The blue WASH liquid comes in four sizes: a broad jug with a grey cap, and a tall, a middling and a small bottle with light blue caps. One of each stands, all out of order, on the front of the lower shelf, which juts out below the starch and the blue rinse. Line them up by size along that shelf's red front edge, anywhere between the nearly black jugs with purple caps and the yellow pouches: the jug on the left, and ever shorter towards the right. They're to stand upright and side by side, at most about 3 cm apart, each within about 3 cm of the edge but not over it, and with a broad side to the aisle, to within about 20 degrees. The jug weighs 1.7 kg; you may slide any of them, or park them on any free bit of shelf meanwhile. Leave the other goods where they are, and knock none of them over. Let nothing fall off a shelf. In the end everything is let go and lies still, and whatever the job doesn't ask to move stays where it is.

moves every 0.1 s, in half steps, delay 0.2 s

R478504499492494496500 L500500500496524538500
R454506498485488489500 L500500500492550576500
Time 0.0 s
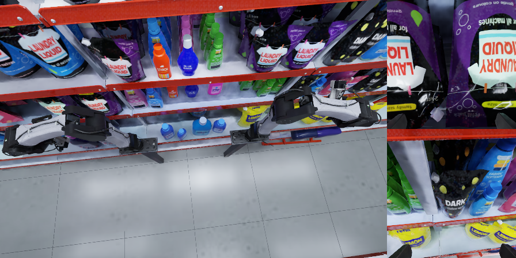C573 R643684351505556583600494499092 L350683327492555583400495494092

R426508494477482483500 L500500500489568604500
R402504495471474477500 L500500500488576618500
R414500496477478481500 L500500500491562596500
R408508491475476485500 L500500500491566600500
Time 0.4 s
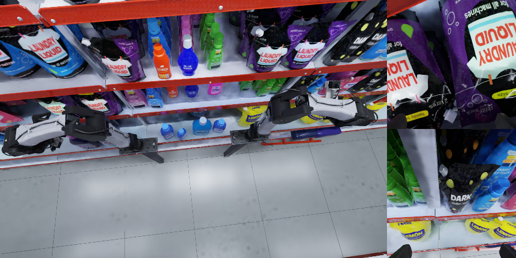C573 R638685350505562579599488504092 L350683327492555583407465514092

R402516489471474487500 L500500500489570608500
R414514490474476491500 L500500500492558590500
R408512489475474489492 L500500500491564596500
R405516485473472487492 L500500500489570608500
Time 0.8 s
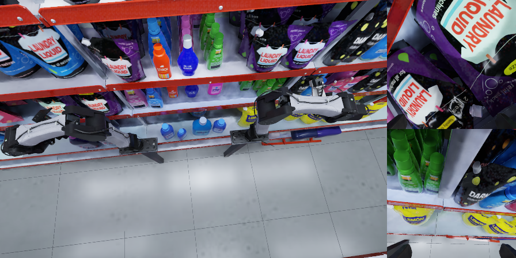C573 R627685349505571571596477517092 L350683328492555583442430541092

R414518488476476493495 L500500500492558588500
R409516483475472489493 L500500502491564596500
R405520481471470489494 L498500502491570608500
R419520484476476493500 L498500502492558588500
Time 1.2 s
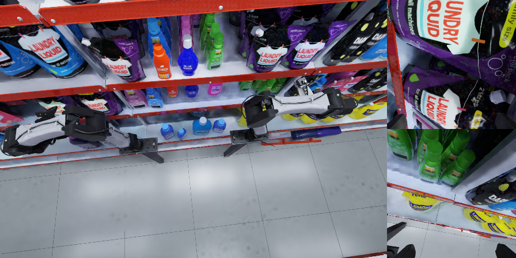C573 R617686349504578563590470532083 L350683327492555583491417555092

R415518482474474493500 L498498500491562596500
R411520480472470493500 L498498500491570608500
R397522481470462491500 L498498500488582626500
R391518477469458488500 L498498502487588634500
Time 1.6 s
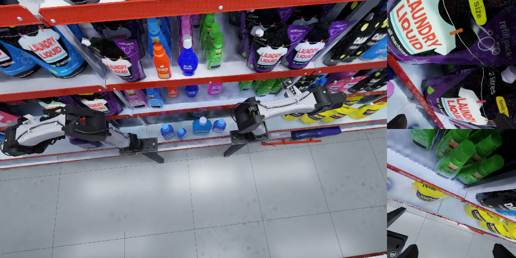C573 R607688348503584554581466547079 L350683327492556583542427553092

R395516475470460491500 L512500499485572605500
R399514473472462495500 L524502495482554575500
R405512471474466499500 L545506490475544555500
R411508472476468499500 L565504489470540545500
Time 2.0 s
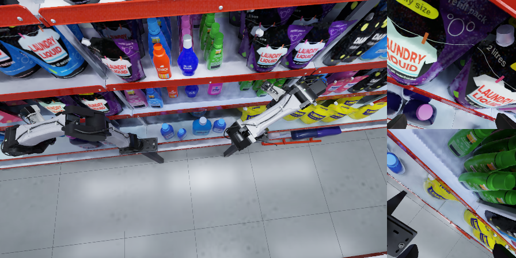C573 R590688348499589546559464572079 L351684327492557582588465532092

R419506468480470499500 L577502488466538542500
R425504468484474497500 L583502486464538538500
R436506465486478495500 L587506486462540532500
R440508465486476493500 L585508486463540528500
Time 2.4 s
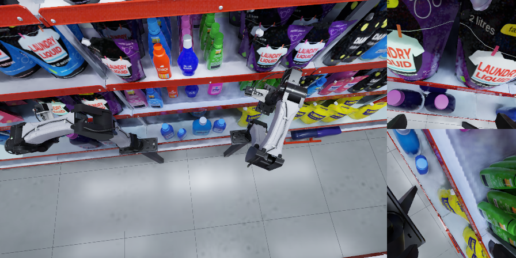C573 R573690347486593534531472591079 L357686325492567574598491519092

R450518467489480489500 L585510486463540524500
R451526474489480485500 L585510486465538524500
R453542482489482477500 L583508486465538524500
R450552494493484472500 L581508486465538522500
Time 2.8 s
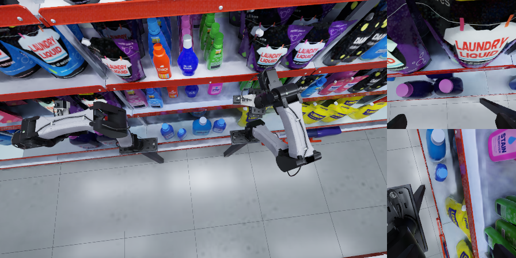C573 R560691340480595522504478597079 L367687322491579561599511501092

R466538508501498478500 L563506489473528515500
R463540518509500480500 L557508489475528511500
R459546522515498481500 L557510489475528511500
R457548518513492481500 L556508493477526511500
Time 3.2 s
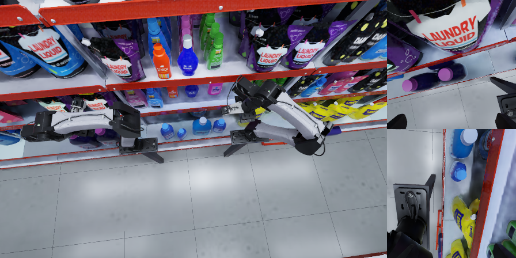C573 R552698336490599511484488598079 L375687321487586549596523484092

R455556520515490477500 L560506495475526513500
R453558524519490477500 L560506495473528513500
R457556520519488479500 L556508495476526509500
R461564522521488479500 L556508493476526509500
